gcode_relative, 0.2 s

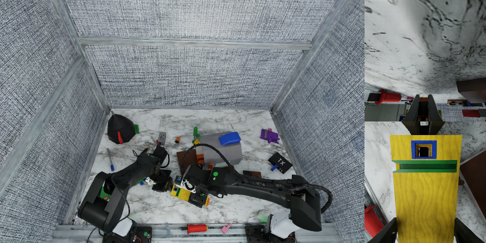R 150 19 82, 9 25 -97, 94 -35 0, 72. L 186 126 44, -18 -46 -87, 94 -34 -2, 12. Camera -92 98 900, 63 -3 -78, -1 -100 3

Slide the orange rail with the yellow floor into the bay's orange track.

T1 G91 G1 X0.0 Y0.0 Z0.0 A0.0 B0.0 C0.0 S61.7
T2 G91 G1 X0.0 Y0.0 Z0.0 A0.0 B0.0 C0.0 S0.0
